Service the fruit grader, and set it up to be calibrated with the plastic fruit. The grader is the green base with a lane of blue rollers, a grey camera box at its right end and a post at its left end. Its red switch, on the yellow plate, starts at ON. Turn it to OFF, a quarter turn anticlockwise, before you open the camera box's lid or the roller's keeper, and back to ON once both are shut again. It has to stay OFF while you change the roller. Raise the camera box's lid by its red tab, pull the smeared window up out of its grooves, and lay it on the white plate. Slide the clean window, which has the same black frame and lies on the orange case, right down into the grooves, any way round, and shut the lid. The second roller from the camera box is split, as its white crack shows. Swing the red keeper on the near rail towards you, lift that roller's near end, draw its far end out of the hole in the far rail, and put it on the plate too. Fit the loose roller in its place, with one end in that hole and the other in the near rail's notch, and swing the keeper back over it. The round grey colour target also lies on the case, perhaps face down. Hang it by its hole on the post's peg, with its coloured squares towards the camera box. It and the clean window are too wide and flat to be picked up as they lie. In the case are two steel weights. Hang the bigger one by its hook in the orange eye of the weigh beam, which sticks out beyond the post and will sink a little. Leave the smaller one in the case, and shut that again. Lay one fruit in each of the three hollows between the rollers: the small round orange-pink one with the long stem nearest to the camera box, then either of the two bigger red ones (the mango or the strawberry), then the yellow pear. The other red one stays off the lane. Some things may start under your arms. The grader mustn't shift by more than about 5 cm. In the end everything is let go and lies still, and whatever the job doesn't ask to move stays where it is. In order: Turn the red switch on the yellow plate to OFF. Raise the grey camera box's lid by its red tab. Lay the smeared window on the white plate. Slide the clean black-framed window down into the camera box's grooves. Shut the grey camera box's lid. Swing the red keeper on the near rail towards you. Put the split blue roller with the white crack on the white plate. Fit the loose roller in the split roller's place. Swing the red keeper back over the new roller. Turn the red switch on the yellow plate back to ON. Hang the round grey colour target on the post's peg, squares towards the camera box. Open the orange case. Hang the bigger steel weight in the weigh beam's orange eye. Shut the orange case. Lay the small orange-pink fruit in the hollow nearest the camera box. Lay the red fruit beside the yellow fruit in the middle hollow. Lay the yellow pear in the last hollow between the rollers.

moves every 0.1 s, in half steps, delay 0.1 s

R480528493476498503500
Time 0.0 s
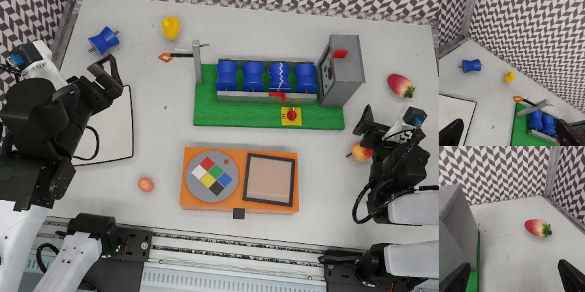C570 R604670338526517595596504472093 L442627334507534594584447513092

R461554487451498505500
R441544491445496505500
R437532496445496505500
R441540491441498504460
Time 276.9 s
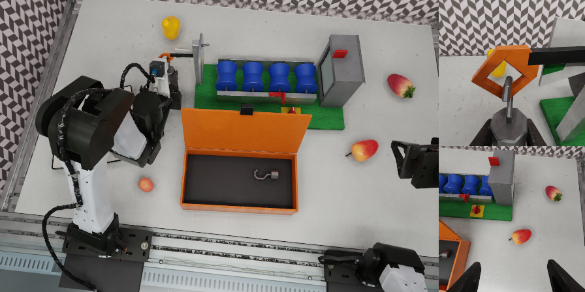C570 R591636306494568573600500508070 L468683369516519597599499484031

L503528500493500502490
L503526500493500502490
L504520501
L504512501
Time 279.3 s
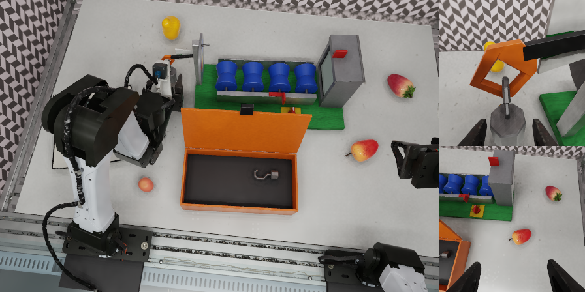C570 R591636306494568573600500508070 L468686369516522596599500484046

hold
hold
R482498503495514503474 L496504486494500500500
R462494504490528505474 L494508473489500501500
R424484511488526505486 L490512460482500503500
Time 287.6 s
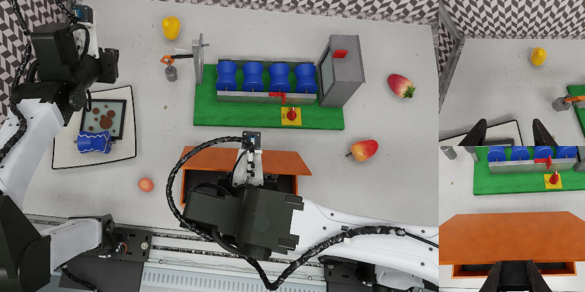C570 R515654293504577564600499495026 L436652361509560580599498490046

R495556445483500507500
R494558449483500507500
R494560455485500505500
R492560458486502507500
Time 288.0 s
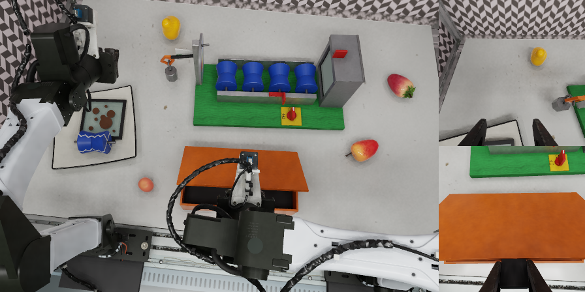C570 R514662285503579561600499497026 L436652361509560580599498490046

R492560464488502505500
R492564467486502504500
R492568472487502502500
R494570476487502502500
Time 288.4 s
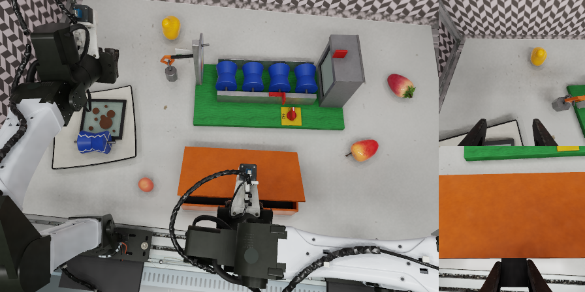C570 R514669281502582557600500497026 L436652361509560580599498490046

R494564479490502502500
R495558482492500503500
R498554485493500502500
R501552487493500499500
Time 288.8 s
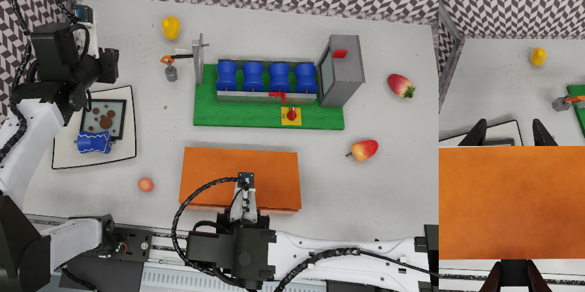C570 R514678279501585553600500497026 L436652361509560580599498490046

R501536490
R502524491
R502514491
R502512491
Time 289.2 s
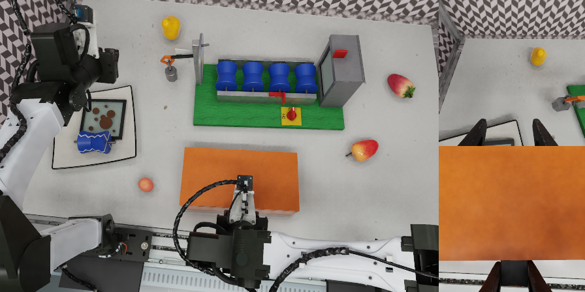C570 R514683278502585552600500497026 L436652361509560580599498490046

R502510491
R502510491
R502510491496500499518
R501508493497500497518
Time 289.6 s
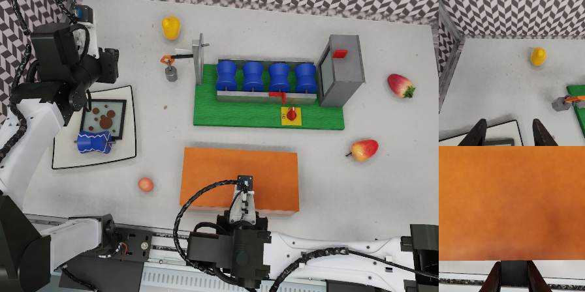C570 R514683278501585552600500497029 L436652361509560580599498490046

R505504497500502497511
R509500502
R510496504
R510496504
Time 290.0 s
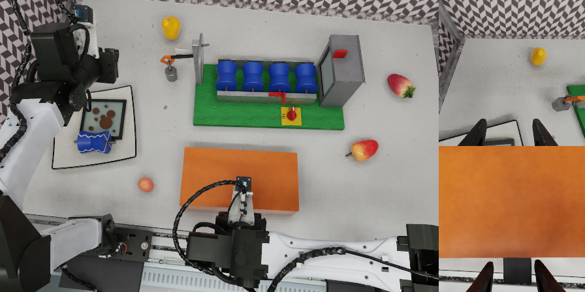C570 R513684277501587550600501497043 L436652361509560580599498490046

R510496504
R507496504
R505496504
R503496503
